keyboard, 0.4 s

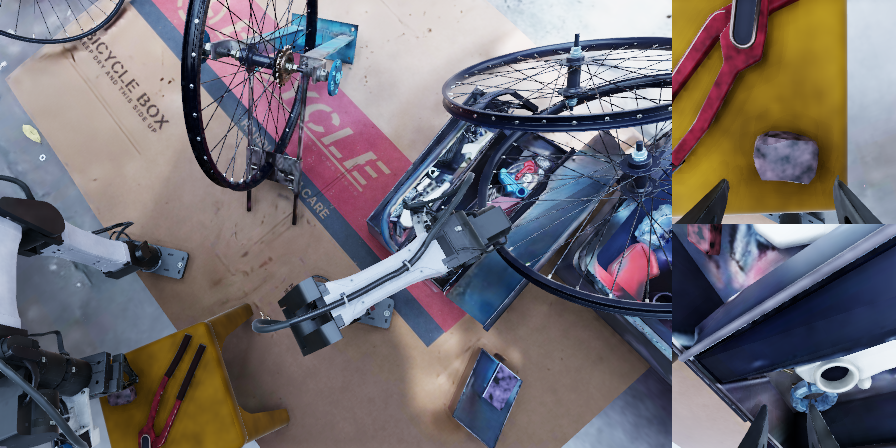R 99 859 74, -3 100 -7, 95 5 32, 24. L -488 737 -148, 9 95 -31, -96 0 -27, 74. Camera 1013, -11 98 18, 99 11 0

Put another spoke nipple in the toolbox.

R> a58 r49 w51 i13 q20 l4 L> r48 k6 l3
